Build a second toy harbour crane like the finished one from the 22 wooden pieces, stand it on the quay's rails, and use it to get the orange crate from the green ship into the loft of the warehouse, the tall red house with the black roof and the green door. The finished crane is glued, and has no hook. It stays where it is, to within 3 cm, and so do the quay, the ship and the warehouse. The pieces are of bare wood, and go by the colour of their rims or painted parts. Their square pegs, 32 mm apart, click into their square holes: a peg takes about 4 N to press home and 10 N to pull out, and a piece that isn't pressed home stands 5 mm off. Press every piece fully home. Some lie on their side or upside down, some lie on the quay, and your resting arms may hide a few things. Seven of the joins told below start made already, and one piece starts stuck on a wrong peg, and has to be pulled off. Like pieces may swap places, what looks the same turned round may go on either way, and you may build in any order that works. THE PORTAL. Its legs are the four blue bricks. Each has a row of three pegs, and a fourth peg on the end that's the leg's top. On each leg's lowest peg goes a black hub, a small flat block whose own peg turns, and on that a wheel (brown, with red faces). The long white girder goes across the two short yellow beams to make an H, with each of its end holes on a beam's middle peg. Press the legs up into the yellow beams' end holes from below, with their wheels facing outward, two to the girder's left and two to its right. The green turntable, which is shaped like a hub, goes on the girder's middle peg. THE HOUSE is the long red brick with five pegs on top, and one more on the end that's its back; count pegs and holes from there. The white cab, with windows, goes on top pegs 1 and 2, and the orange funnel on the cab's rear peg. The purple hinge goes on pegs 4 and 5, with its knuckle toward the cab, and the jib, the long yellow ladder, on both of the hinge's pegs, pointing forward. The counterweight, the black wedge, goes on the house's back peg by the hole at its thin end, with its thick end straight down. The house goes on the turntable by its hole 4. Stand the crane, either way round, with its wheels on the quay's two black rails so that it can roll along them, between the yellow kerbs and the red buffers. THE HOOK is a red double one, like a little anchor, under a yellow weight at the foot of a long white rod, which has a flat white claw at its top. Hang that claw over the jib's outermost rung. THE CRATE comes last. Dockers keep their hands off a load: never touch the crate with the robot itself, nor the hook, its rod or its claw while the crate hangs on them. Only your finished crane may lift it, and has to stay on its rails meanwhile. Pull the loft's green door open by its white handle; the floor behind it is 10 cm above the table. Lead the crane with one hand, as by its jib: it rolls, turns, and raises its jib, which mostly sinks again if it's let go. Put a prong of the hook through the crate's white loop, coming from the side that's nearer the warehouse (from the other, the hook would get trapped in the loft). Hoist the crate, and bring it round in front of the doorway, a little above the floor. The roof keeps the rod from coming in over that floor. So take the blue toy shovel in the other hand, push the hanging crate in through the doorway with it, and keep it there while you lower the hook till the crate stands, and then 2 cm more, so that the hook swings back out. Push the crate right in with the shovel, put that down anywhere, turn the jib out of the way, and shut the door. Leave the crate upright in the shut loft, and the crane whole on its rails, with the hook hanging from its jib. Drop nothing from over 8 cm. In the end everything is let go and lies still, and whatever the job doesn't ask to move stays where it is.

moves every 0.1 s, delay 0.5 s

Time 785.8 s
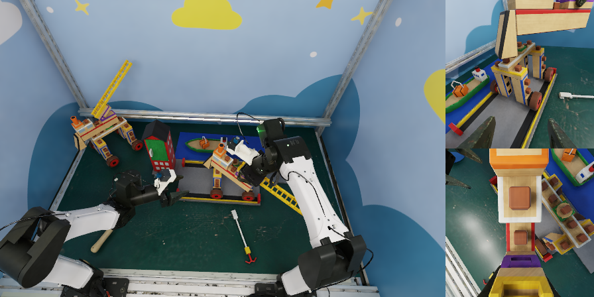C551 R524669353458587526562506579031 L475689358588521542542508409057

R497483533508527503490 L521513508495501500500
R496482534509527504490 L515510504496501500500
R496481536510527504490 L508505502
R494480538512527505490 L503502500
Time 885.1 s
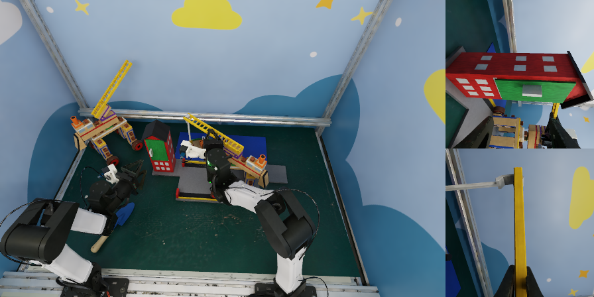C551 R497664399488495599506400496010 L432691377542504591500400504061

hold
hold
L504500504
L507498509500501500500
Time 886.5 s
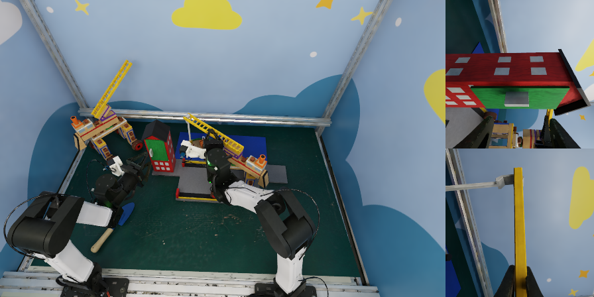C551 R497664399488495599506400496010 L437687383543499590499400499061

R503504504498506497500 L504505507
R503504504498506497500 L502505505
R503505504497507496500 L501505502
R503505505497507496500 L500505502
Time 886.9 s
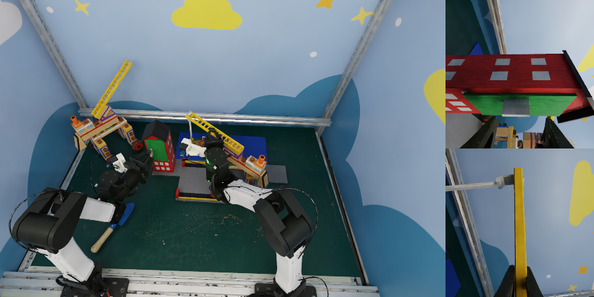C551 R498664400492494600507400495010 L439687387543499590499400499052

R503505505497507496500 L500505502
R503506504497507496500 L500504502
R503506503497507496500 L500505502
R502506503497506496500 L500504502
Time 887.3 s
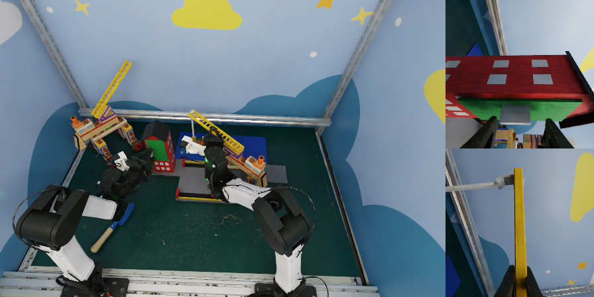C551 R499664401497494600507400495010 L440687388544499590499400499052

R501506502497505496500 L500504502
R501506502497504495500 L501504502
R500506501497504495500 L500504502
R500506501497503495500 L500504502
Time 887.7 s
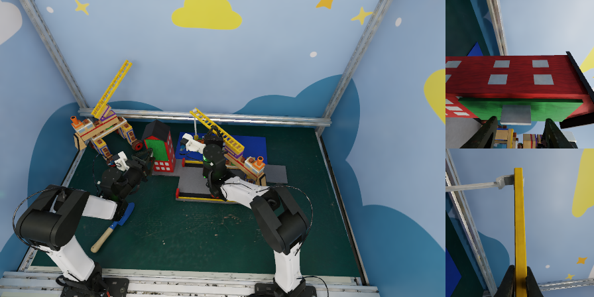C551 R500664403503495600507400495010 L440687388543499590499400500052

R499506500497502495500 L500504502
R498506500497502495500 L500504502
R498506500497501495500 L500504502
R498506500497501495500 L500503502
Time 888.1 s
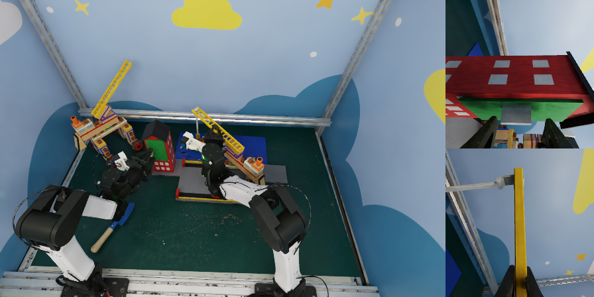C551 R501664403506495600507400495010 L440687388543499590499400500052

R498506500497501495500 L500503501
R499506500497502495500 L500502500
R499506500497502495500
R498506500497501496500
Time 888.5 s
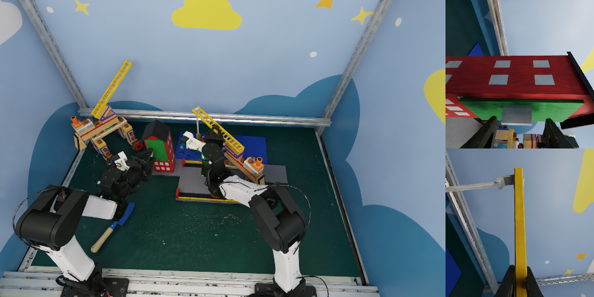C551 R501664403507495600507400495010 L440687388543500590499400500052

R498506499497501496500
R498505499497501496500
R498505499498501496500
R498505500498501496500
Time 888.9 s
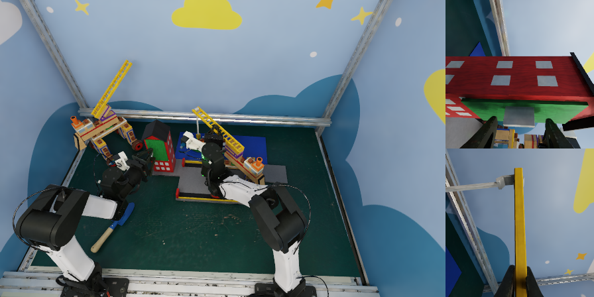C551 R501664404507496600507400495010 L440688389543501590499400501052

R498505500498501496500 L500500500500500500495
R498505499498501496500 L500500500500500500495
R498505499498501496500 L500500500500500500495
R498505499498501496500 L500500500500500500495
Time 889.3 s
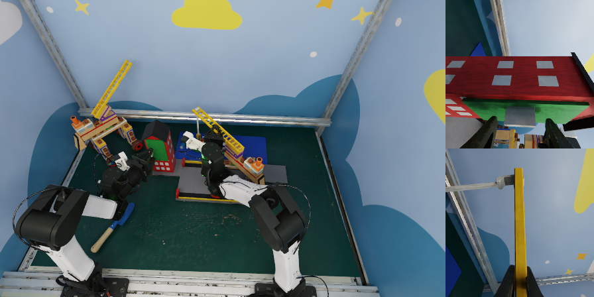C551 R501664404508496600506400495010 L440688389543501590499400502052

R498505499498501496500 L500500500500500500495
R498505499498501496500 L500500500501500500495
R500505500498501497500 L500500500501500500495
R501504500498501498500 L500500500500500500495
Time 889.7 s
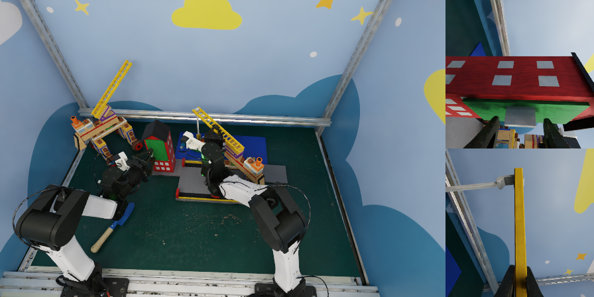C551 R501664404508496600506400495010 L440688389543501590500400502047

R501503500 L500499500501500500495
R501503500 L500498500501500500495
R501503500 L500498500501500500495
R501502500 L500498500501500500495
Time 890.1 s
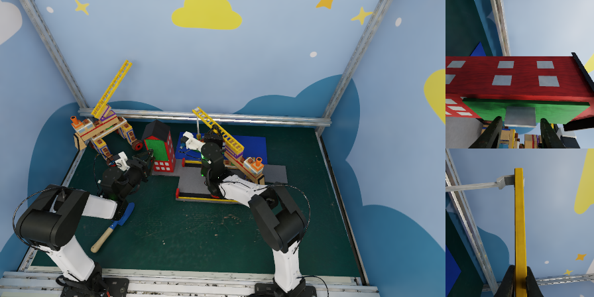C551 R501664404508496600505400496010 L440688389543502590500400502041

R501502500 L500498500501500500495
R501502500 L500499500500500500495
R501502500 L500500500500500500495
R501502499 L500500500500500500495
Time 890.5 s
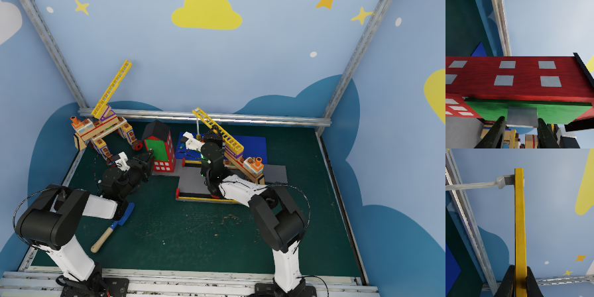C551 R501664404508497600504400497010 L440689389543502590500400502034

R501502500 L500500500500500500495
R501502500 L500500500500500500509
R501502500
R501502500
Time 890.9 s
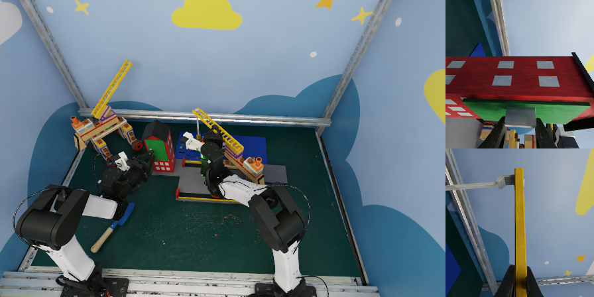C551 R501665404508497600504400497010 L440688389543501590499400502030

hold
hold
hold
hold
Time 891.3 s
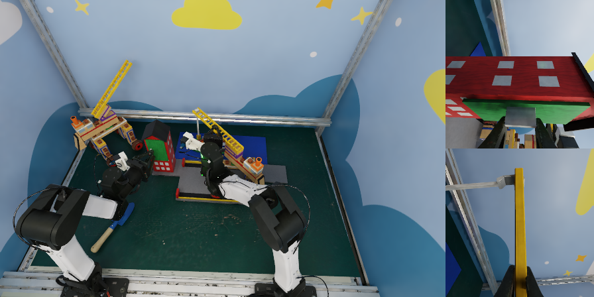C551 R501665404508497600504400497010 L440688389543501590499400502030

hold
L501500496500498500500
L502500493500496500500
L503500490500493500500
L504500487500493500500
L504500486500493500500
L506500484500494500500
L507500483500494500500
L508500483500494500500
L508500484500494500500
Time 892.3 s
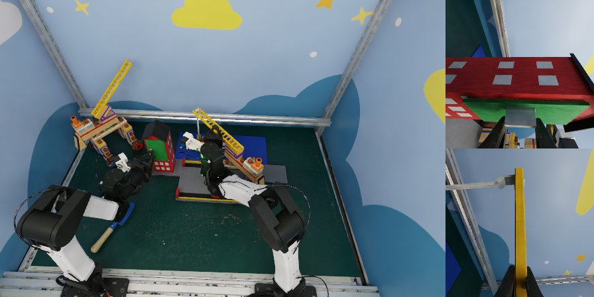C551 R501665404508497600503400497010 L440688388538501592500400501030

L508500485500494500500
L509500485500495500500
L510500486499495500500
L510500487499495501500
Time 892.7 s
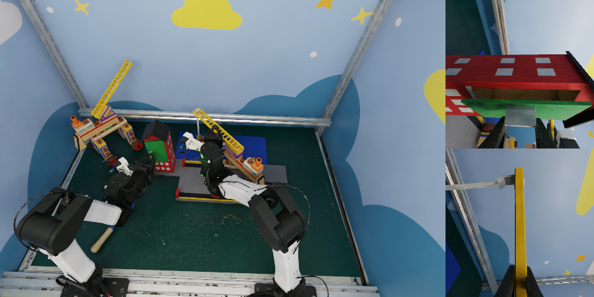C551 R501665404508497600503400497010 L441688386530501595500400501030

L510500487499495501500
L510500488500494501500
L510500489500494500500
L508500491500493500500
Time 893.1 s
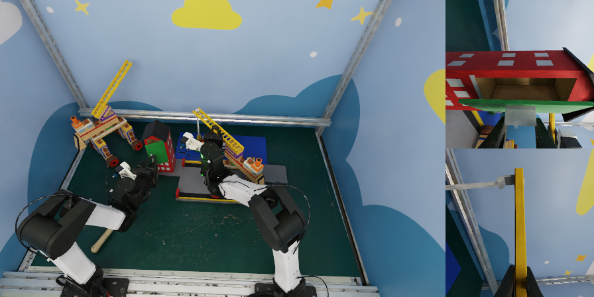C551 R501665404508498600503400497010 L443688383522501598499400501030

L507499493500492500500
L506499495500491500500
L508499496500491500500
L509499496500492500500
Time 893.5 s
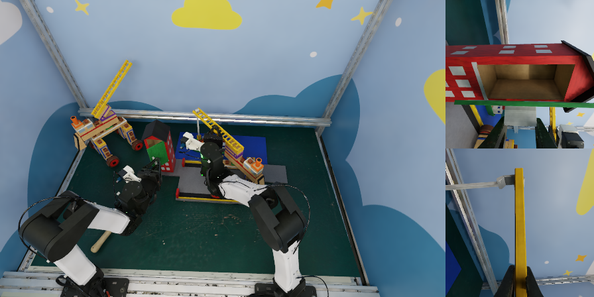C551 R501665404508498600503400497010 L447688380516501599500400501030

L510499496500492500500
L511499497500493500500
L512499497501493500500
L513499498501494500500
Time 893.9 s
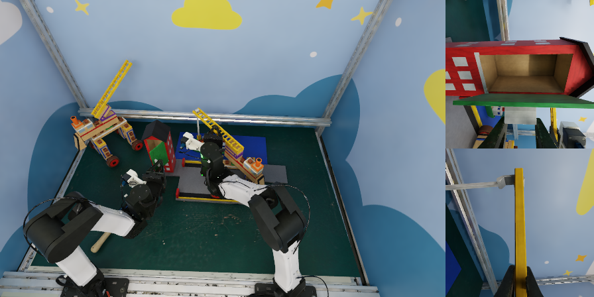C551 R501665404508498600503400497010 L449688378510501600500400501030

L514499498500494500500
L514499499500495500500
L515499500500496501500
L514499500500497500500
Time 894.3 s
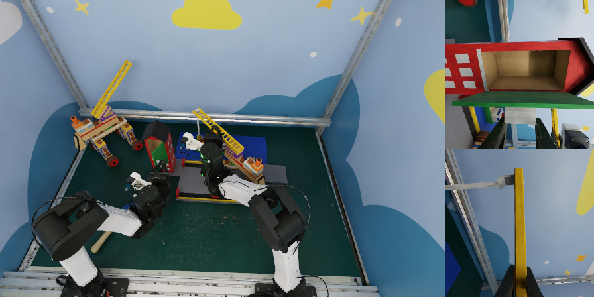C551 R501665404508498600503400497010 L452688377499501600500400501030

L514499500500498501500
L514499501500498501500
L513499501500499501500
L512499501
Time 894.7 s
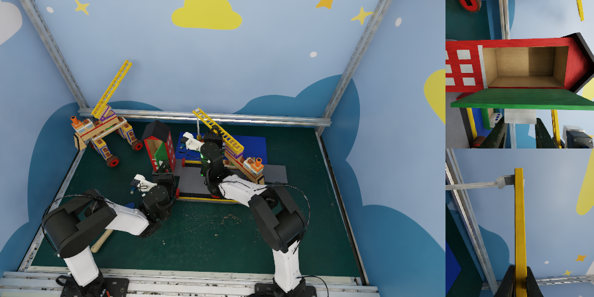C551 R501665404508498600503400497010 L454688377490501600500400501030

L510499500
L508498500
L508499500
L508499500
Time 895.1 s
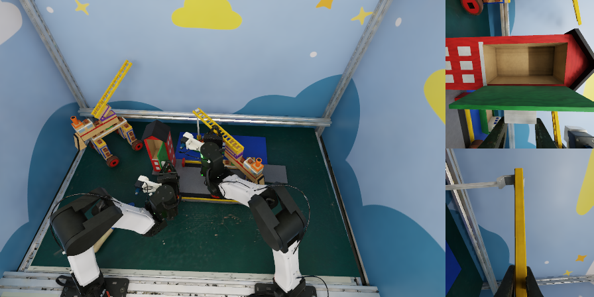C551 R501665404508498600503400497010 L457688377484500599500400500030

L508499500
L508499500
L507499500
L507499500
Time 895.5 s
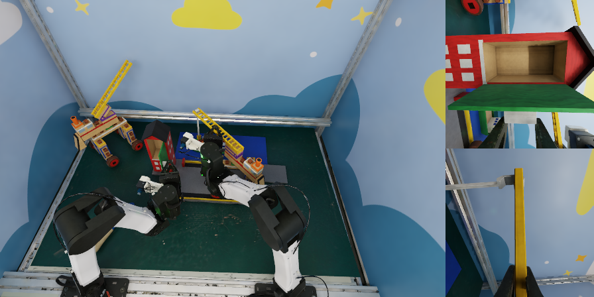C551 R501665404508498600503400497010 L457688377483500599500400500030

L506499500
L506499500
L506499500
L506499500
L505499500
L505499500
L505499500
L504499500
L504499500
L504498500
L504499499
L503499499
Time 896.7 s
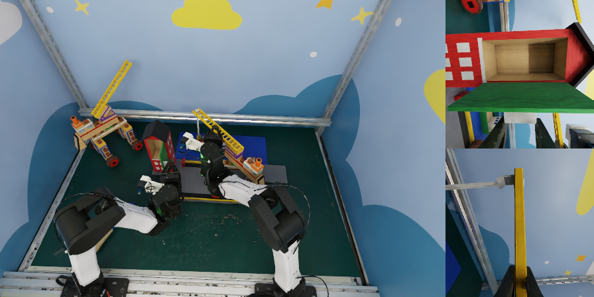C551 R501665404508498600503400497010 L458688378484500599501400501030

L503499499
L503499499
L503499499
L503499499
L503499499
L503499499
L502499500
L502499499
L502499499
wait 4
L500499499500500499526
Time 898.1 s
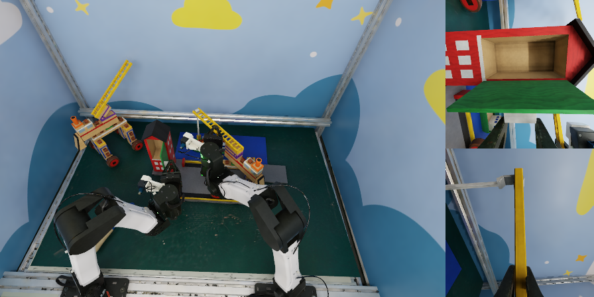C551 R501665404508498600503400497010 L459688378485500599501400501030

L500499499500500499526
L495500501500497500515
L486500504500494500500
L484500505500493500500
L484502504499493500500
L483502505499493500500
L483503504499493500500
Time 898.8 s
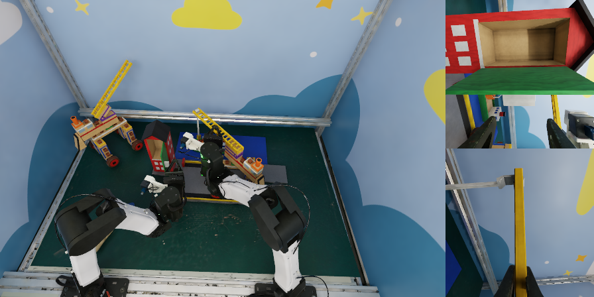C551 R501665404508498600503400497010 L463688376491500600501400500055

L483503504499493500500
L483503504499493500500
L486503492499493500500
L488503480499493500500
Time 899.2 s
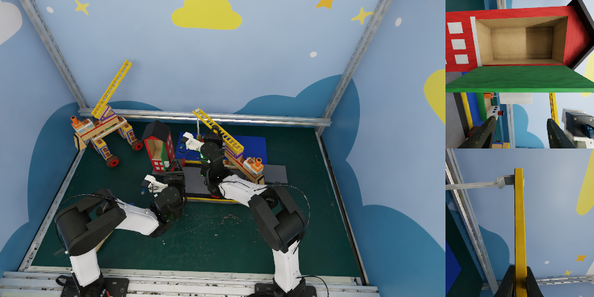C551 R501665404508498600503400497010 L463687376491499600500400499055

L487503471497496505500
L483501467495499510500
L475497476494498516500
L472499485492498522500
L473506491489499527500
L473512493487500530500
L474515494486501532500
L472517496486500532500
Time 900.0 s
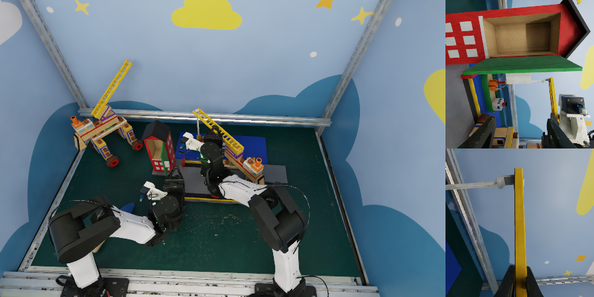C551 R501665404508498600503400497010 L464687367495500600504400500055

R500499500500501500500 L470519496485500533500
R501499501 L470519496485501533500
R502499502500502500500 L469519495484501533500
R503499502 L469520495484501533500
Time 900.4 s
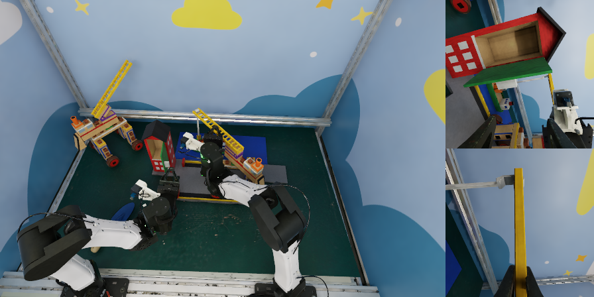C551 R501665404508498600503400497010 L460683363499504600522403504055

R503499502500504500500 L469522495483501533500
R503499503500505500500 L469521495483502533500
R504499504500505500500 L469519495483502532495
R505498505500506500500 L470514495484502531495
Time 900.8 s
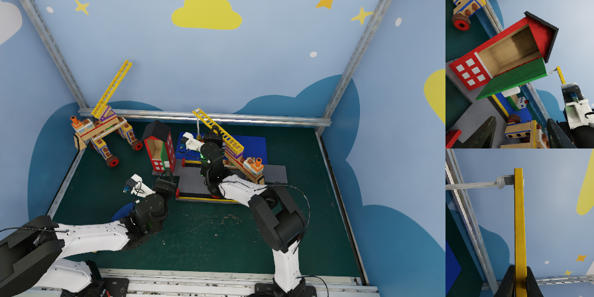C551 R501665404508498600503400497010 L456681362502511599546412509055

R504497505500505501500 L471512495484503530494
R504497504500505501500 L470512494484503529500
R503497504500505501500 L469513493483504529500
R503497504500505501500 L469513492483504528500
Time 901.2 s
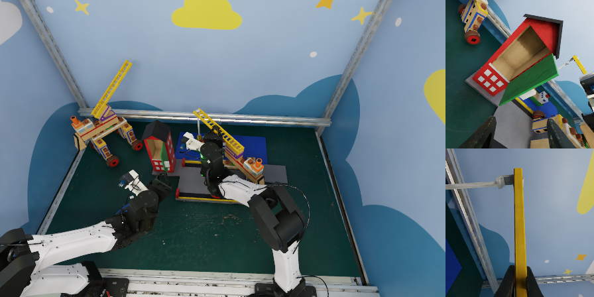C551 R502665404510498599503400498010 L450684361503523597569429515055

R503497504500504500500 L469513490483505527500
R502497504500504500500 L468514489482505527500
R502497504500503500500 L467514488482506526500
R501497504500503500500 L467514487482506526500
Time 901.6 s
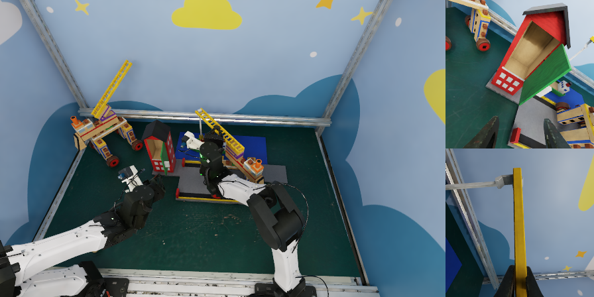C551 R503666404513498599503400497010 L446685360503533594584448516049

R501497503 L467514485481507525500
R500497503 L468514484481507524500
R500497503 L467513483480508523500
R500497503 L467514481480508522500
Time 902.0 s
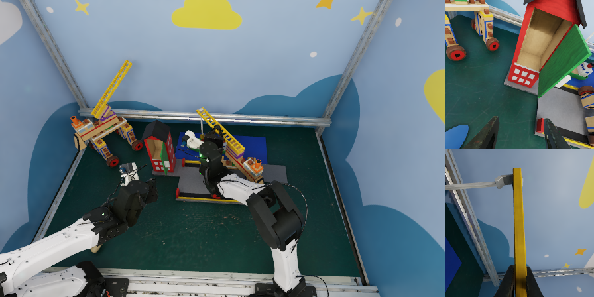C551 R503665405516498599503400497010 L440687358501547588596474513049

R500497503 L466514479479509521500
R500497503 L466514477479509520500
R500497503 L466514475478509519500
R499497502 L466514473477510517500
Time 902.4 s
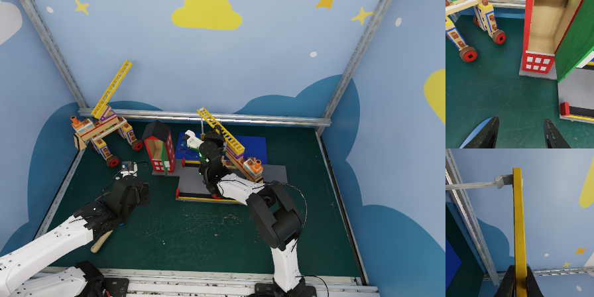C551 R504665405516498599503400497010 L434689355499560580600496505049

R499497501 L466514471476510516500
R498496500 L465515469475510515500
R498496500 L466516466474511513500
R498496500 L465518464472510511500
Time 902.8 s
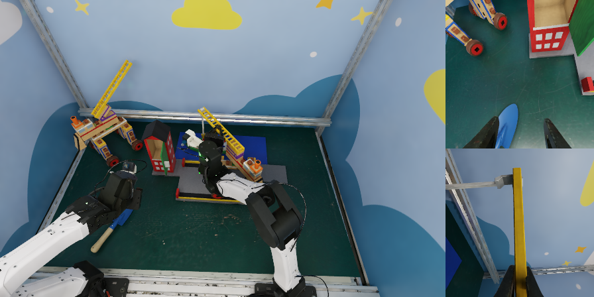C551 R504666405518498598503400497010 L428692351495573569599514492049

R498496500 L466519460471510508500
R498496501 L466520457470510505500
R499496501 L467521453470508501500
R499496501 L468521451469507498500
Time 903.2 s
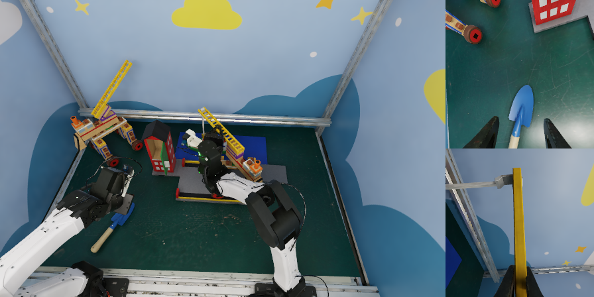C551 R504666405519498598503400498010 L421694346493584555594523476049

R498496500 L478516459476505498500
R498496500 L483516461480503497500
R498496500 L486516463483501496500
R499496500 L484519462483498495500
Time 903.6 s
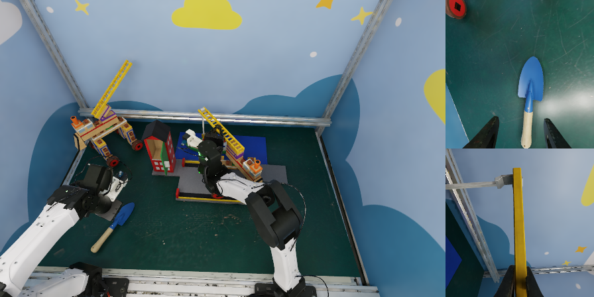C551 R504666405519498598502400498010 L411699338493594535590521462049

R499496500 L486521461483497495500
R499496500 L491518466485498496500
R499496500 L495517470487498498500
R499496500 L497517473489498499500
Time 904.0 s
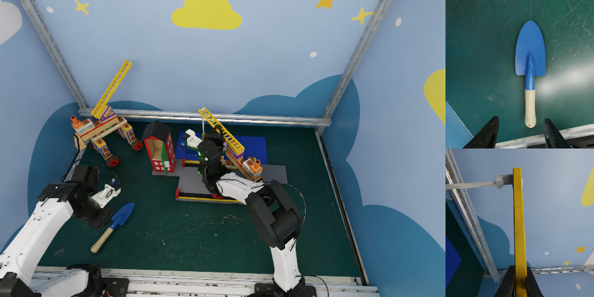C551 R504666405519498598502400498010 L405703331497598518588511454049

R499496500 L497518473490497499500
R499496500 L496516475491496500500
R499497500 L495514478493496500500
R499497500 L495513479493496500500
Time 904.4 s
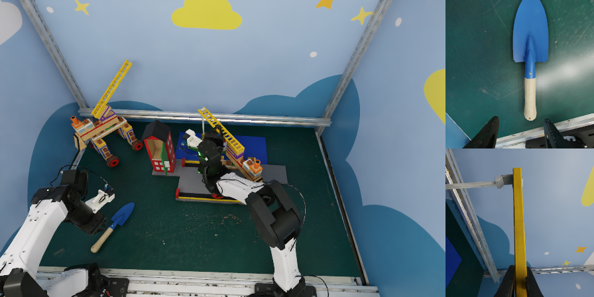C551 R504666405519498598502400498010 L401706326501599511589504454049

R499497500 L495513479493496500500
R499497500 L496511480493496500500
R499497500 L497508481493496501500
R499497500 L497506482493495501500
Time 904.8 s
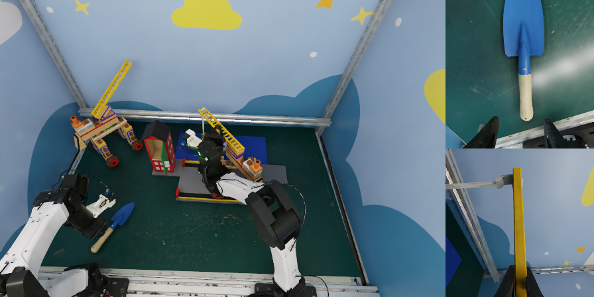C551 R504666405519498598502400498010 L401710323502600507588502453049

R499497500 L497506482493495501500
R499497500 L497507482492495501500
R500497500 L496507481492495501500
R500497500 L496507481492495501500
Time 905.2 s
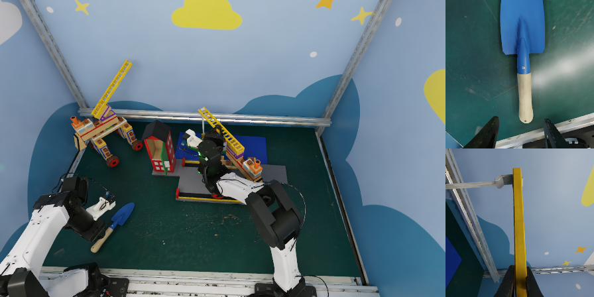C551 R504666405519498598502400498010 L401712322502600508588502453049

R500497500 L496507481492495500500
R500497500 L497507481492496500500
R500497500 L497507481492495500500
R500497500 L497507481492495500500
R499497500 L497507481492495501500
R499497500 L497507481492495501500
R491494494502494504500 L497507481492495501500
R483491489504487507500 L496507481492495501500
R476488483506481509500 L496507480492495501500
R469485478507476512500 L496505483493496501500
R466482475508474514500 L496504485494496501500
R464481474509473516500 L496504485494496501500
R463481473509473516500 L496504485494496501500
R464481472509473516500 L496504485494496501500
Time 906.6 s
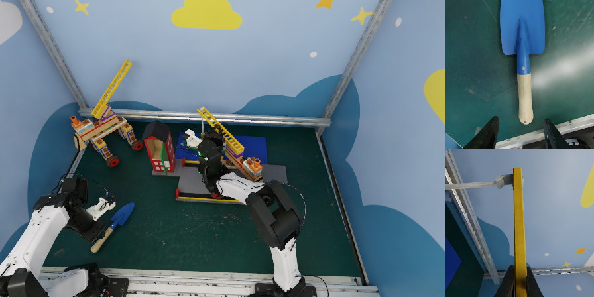C551 R503665405516498599503400497010 L401712322502600508588502453049

R464481472508472516500 L496504485494496501500
R466482471508472516500 L497503487494497501500
R467483471507472516500 L498501491496497501500
R468483471507473515500 L499501495497498501500
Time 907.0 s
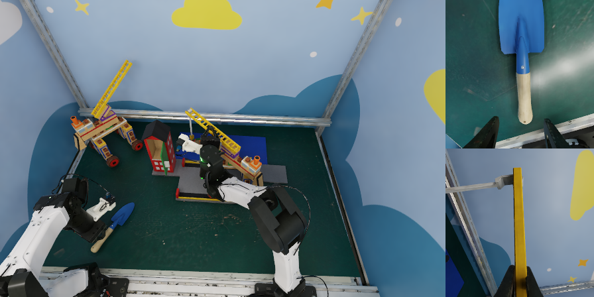C551 R495663401497493600512401493010 L401712321502600507588501453049

R468483470507473515500 L499501497
R468483470507473515500 L499500498
R468483470508473514500 L499501498
R469484470509474514500
